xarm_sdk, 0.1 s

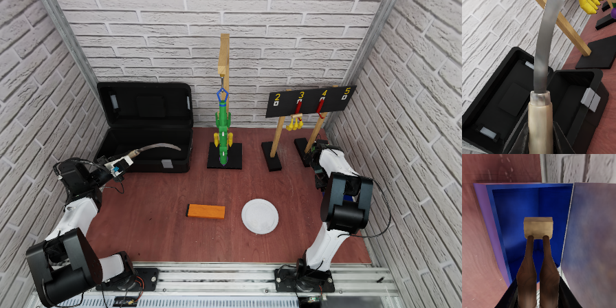R 308 -474 108, -13 -60 -79, -11 -78 61, 37. L 360 322 250, 83 -54 -12, -44 -51 -73, 22. Camera -140 -39 904, 62 -1 -79, 0 -100 1
right.set_servo_cartesian([307.6, -473.9, 108.5, 142.1, 2.4, -9.5])
right.set_gripper_position(334)
left.set_servo_cartesian([360.5, 322.3, 249.6, -99.4, -41.9, -117.0])
left.set_gripper_position(202)

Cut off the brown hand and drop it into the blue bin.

right.set_servo_cartesian([313.2, -491.8, 94.1, 141.9, 0.7, -8.7])
right.set_gripper_position(277)
left.set_servo_cartesian([360.4, 322.2, 249.5, -99.5, -42.0, -117.0])
left.set_gripper_position(0)
